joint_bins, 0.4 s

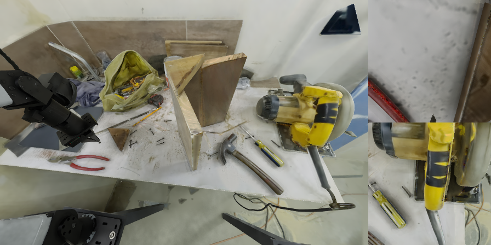R joints -13 78 98 -83 -7 -12, 279 -356 314, 46 1 -89, 0 -100 -1, 93. L joints 15 90 59 -58 1 -38, 254 375 76, 1 -1 -100, 80 -60 2, 2. Camera 112 12 457, 53 11 -84, 11 -99 -6

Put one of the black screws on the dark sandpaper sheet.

128 128 128 128 128 128 255 188 176 186 117 128 199 0
